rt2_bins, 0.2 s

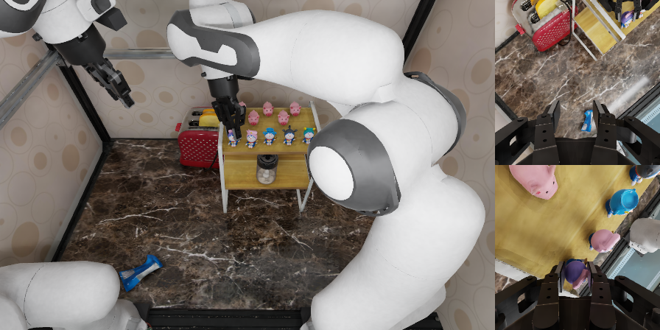R 418 -21 372, -34 -17 -92, -70 -61 37, 27. L 346 212 539, 14 -16 -98, -64 -77 3, 40. Camera -137 -69 892, 64 1 -77, 2 -100 0

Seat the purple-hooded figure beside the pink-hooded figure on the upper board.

0 128 128 128 128 128 128 255 128 128 128 128 128 128 134
